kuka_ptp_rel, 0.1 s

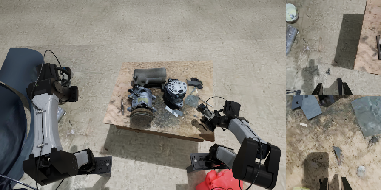R joints -20 65 22 -26 -28 -62, 220 -305 39, 45 34 -83, 71 -69 10, 19. L joints 15 72 78 -70 7 14, 279 363 249, 45 0 -89, -1 -100 0, 26. Camera -122 48 901, 51 -2 -86, -4 -100 0

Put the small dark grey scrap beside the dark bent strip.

R: PTP_REL {A1 1.63, A2 3.19, A3 3.21, A4 -1.44, A5 0.80, A6 -2.34}
R: GRIP(17.7)
L: GRIP(26.1)
